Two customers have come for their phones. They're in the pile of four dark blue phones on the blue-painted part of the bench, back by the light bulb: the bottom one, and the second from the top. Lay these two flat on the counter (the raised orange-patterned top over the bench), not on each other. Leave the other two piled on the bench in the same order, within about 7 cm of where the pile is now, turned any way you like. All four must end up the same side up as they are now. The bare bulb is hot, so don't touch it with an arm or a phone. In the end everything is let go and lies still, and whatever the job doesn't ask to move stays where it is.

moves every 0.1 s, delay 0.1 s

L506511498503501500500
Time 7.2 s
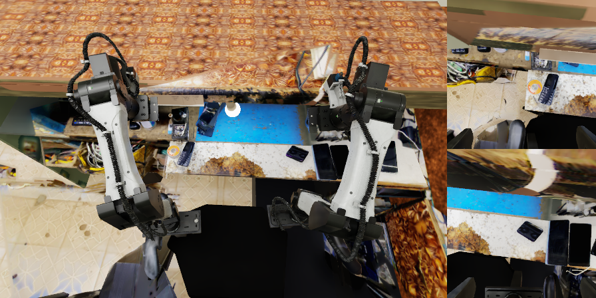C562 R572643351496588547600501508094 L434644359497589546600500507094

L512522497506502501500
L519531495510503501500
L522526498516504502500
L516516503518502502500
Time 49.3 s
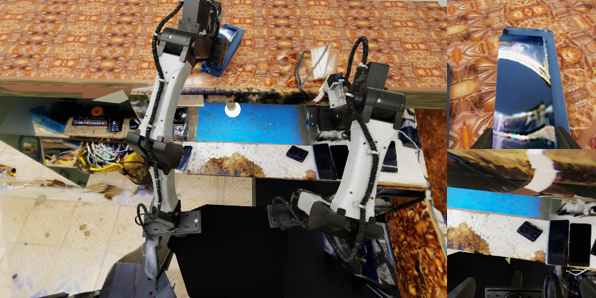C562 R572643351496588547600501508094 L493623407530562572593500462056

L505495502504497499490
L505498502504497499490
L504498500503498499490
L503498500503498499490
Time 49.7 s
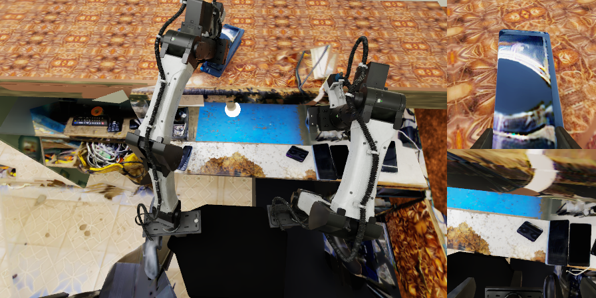C562 R572643351496588547600501508094 L494624407530561574593500462056

L503500501502498499490
L503500501
L503501501
L503501501
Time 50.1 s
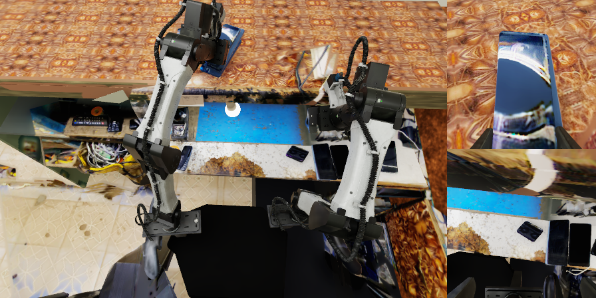C562 R572643351496588547600501508094 L494623407530559575593500462056

L503501501
L502501501
L502501501
L502501501
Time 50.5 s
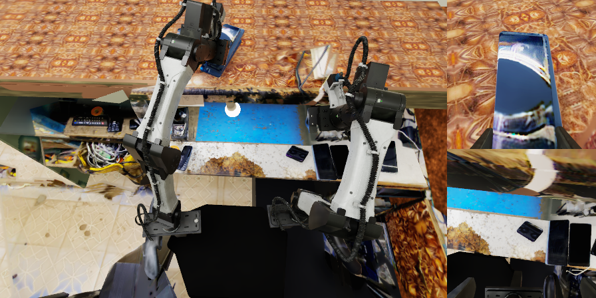C562 R572643351496588547600501508094 L494623407530559575593500463056

hold
hold
hold
hold
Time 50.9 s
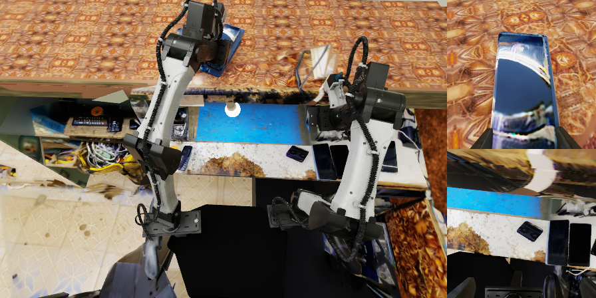C562 R572643351496588547600501508094 L495624407530559575593499464056

hold
L499501501500500500534
L499501501500500500534
L499500500500500500529
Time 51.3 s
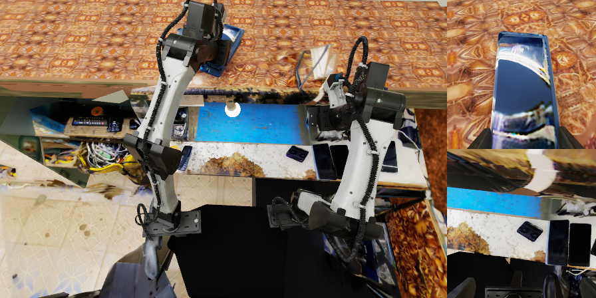C562 R572643351496588547600501508094 L495624407529559575593499464074

L499496500
L499495500
L499496500
L500496500
L500498500
L501502500
L501504500
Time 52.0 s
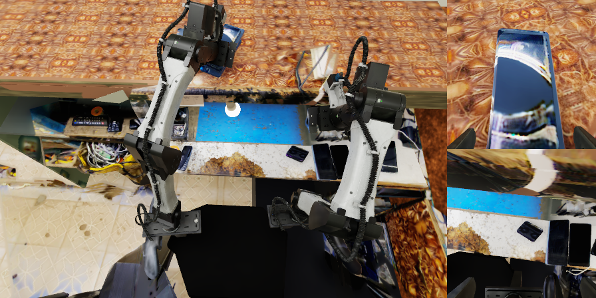C562 R572643351496588547600501508094 L495625408529560575593499464089

L501505499
L501502499
L501499498
L501496498
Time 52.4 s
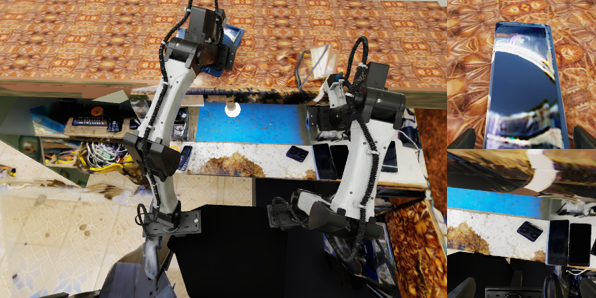C562 R572643351496588547600501508094 L495628408529560574593499464089

L501495498
L501495498
L501496498
L500496498
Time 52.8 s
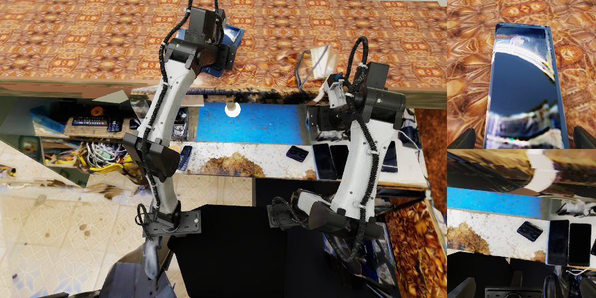C562 R572643351496588547600501508094 L495628408529560575593500464089

L500497498
L500498498
hold
hold
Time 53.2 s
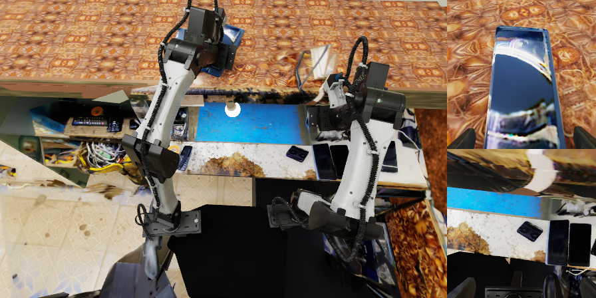C562 R572643351496588547600501508094 L496626407530559575593500464089

L500503501
L499502501
hold
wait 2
L500501500500500501460
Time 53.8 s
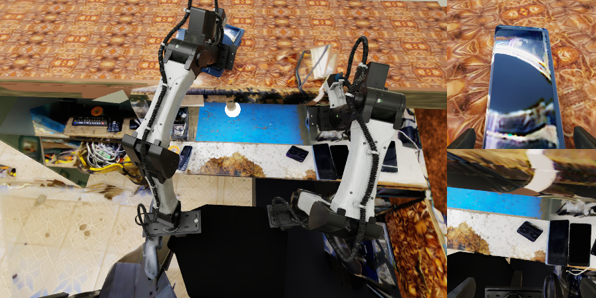C562 R572643351496588547600501508094 L496627407530559575593500464089

L500501500500500500460
L500501500500500500460
L500501500500501500460
L500500500500501500460
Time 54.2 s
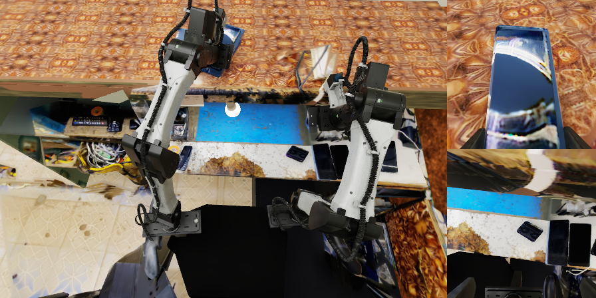C562 R572643351496588547600501508094 L496627407529559575593500464069

L500501500500501500460
L500496500
L500492500
L500486500
L501481501
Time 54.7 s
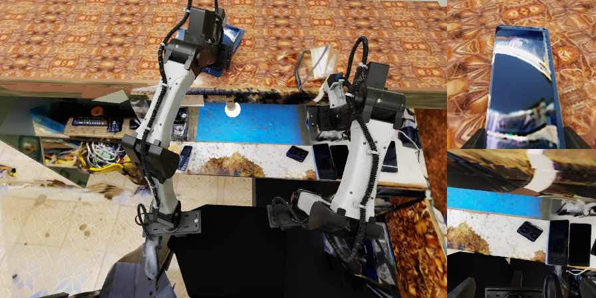C562 R572643351496588547600501508094 L495626407529560575593500464069

L502481504
L503484505
L502490505
L503492506
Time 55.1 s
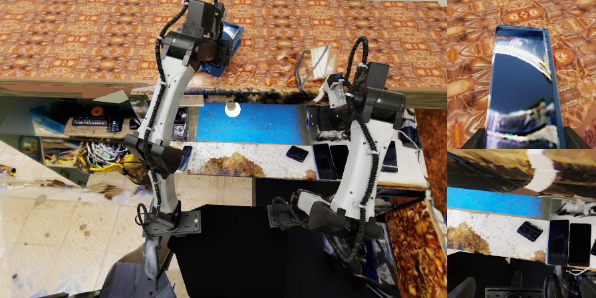C562 R572643351496588547600501508094 L495623406529561574593500464069

L503492507
L503491508503501499490
L503489508504501499490
L504488508505501498490
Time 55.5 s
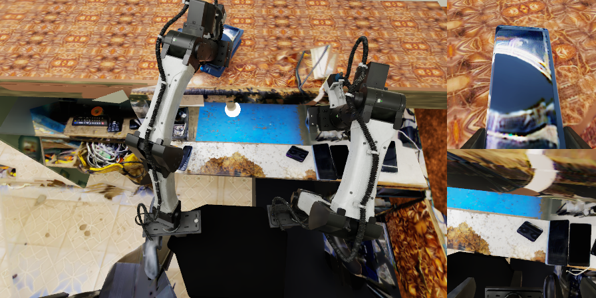C562 R572643351496588547600501508094 L495624405528562573593500464069

L503490506504501499490
L503492505504501499490
L502492505503500499490
L502496503
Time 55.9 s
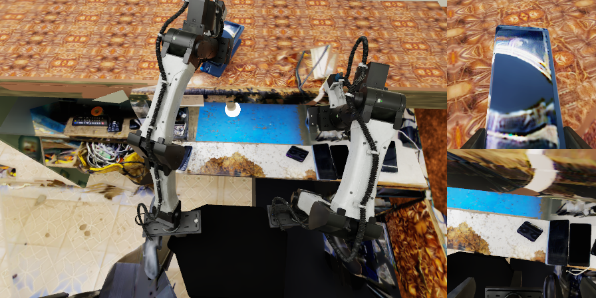C562 R572643351496588547600501508094 L495622406529561574593500464069

L501496503
L500499501
L500499501
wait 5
L501498496501501500490
L501496490502502500490
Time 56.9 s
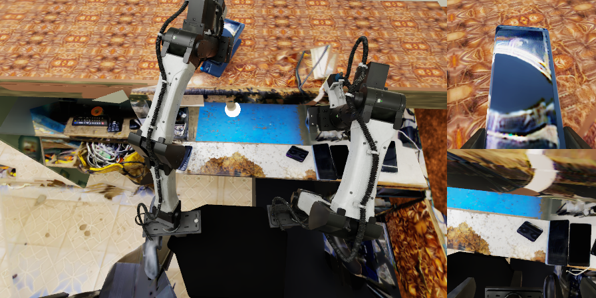C562 R572643351496588547600501508094 L496621407529560575593500464069

L501495480502503500490
L501489466502505499490
L502474452505507498490
L505471442506510498490
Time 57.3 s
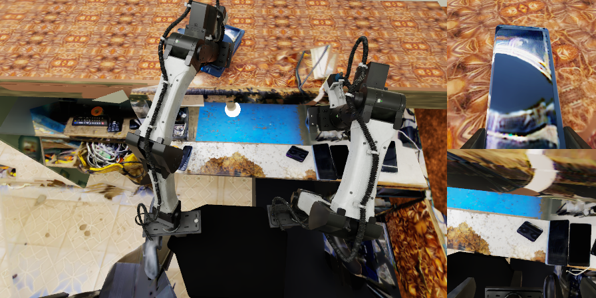C562 R572643351496588547600501508094 L496625405529562573593500463069

L506473451506509497490
L508478452505510497490
L509483454504511497490
L510490453502512498490
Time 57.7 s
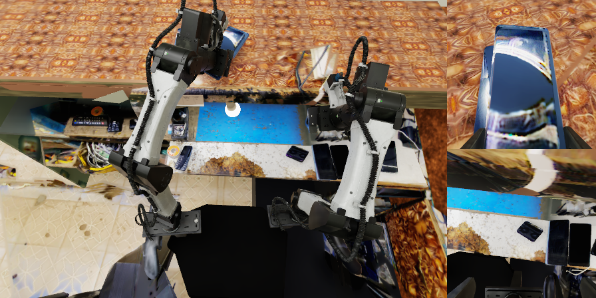C562 R572643351496588547600501508094 L496619392535558573590501456069

L511490448502514498490
L512488445502514498490
L511489443502515498490
L511491442501515498490
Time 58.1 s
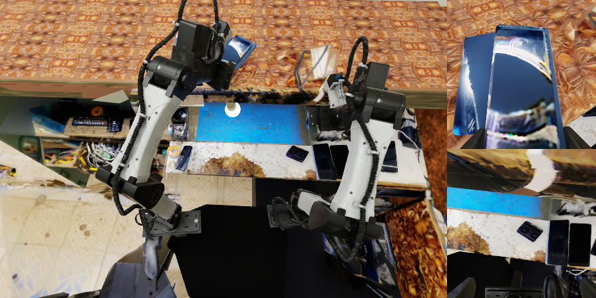C562 R572643351496588547600501508094 L499618379543557570585501447069

L509497441499516499490
L509502441498516500490
L506505454497513501490
L505510452496513502490
